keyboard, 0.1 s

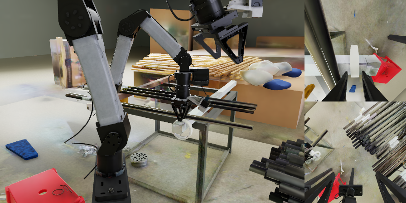R 166 51 534, 45 89 9, 19 1 -98, 95. L 125 350 938, -1 100 -1, -48 -1 -88, 34. Camera 354, 0 29 96, 100 0 0

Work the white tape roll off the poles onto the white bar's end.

L> d1 r22 z27
